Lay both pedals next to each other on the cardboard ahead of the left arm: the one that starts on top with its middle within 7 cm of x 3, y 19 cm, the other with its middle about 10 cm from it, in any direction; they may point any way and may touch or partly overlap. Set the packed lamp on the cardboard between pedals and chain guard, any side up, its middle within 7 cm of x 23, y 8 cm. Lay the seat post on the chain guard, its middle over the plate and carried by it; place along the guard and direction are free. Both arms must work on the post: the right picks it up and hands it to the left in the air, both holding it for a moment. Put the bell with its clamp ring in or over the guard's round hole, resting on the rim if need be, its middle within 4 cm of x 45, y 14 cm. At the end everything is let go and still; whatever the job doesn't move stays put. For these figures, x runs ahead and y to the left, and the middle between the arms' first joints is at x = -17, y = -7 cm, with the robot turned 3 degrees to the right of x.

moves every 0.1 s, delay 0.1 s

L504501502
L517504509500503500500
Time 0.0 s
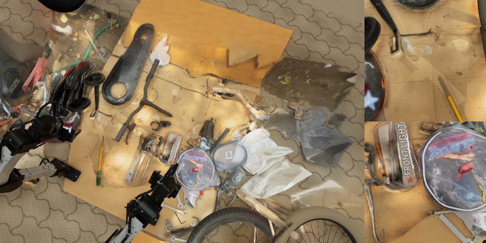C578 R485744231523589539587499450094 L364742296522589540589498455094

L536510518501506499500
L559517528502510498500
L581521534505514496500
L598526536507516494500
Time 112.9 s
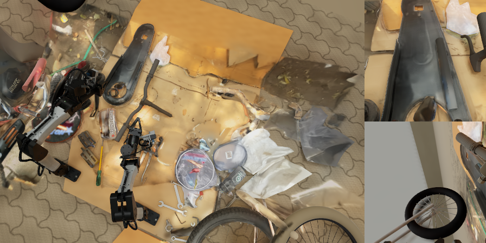C578 R442756310517499598478597505047 L391756368541550576589498454043

L494474488504503499500
L497485489503503500500
L497485489502502500500
L496485490
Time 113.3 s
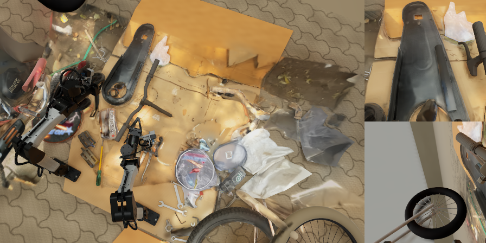C578 R442756310517499598478597505047 L389751367542548577588498452043

L496484491
L497486492
L498492495
L499501498
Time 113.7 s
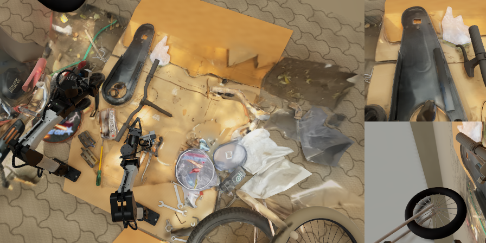C578 R442756310517499598478597505047 L389746364544545578587499451043

L500506500
L500507501
L501505501
L501504501
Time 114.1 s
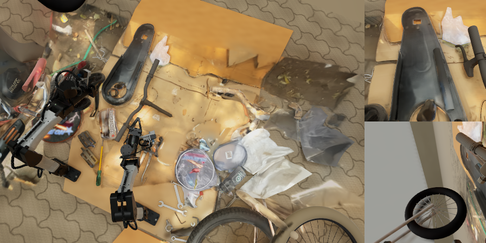C578 R442756310517499598478597505047 L388746364544546577587499451043

L501504502
L501503502
L501503502
L501503501
L500503502
L501503501
L501503501
L501503501
L501503501
L500503501
L501503501
L501503501
L500502501
L500502501
hold
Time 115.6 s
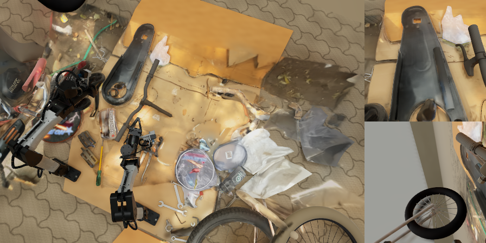C578 R442756310517499598478597505047 L388747364544546577587499451043

done
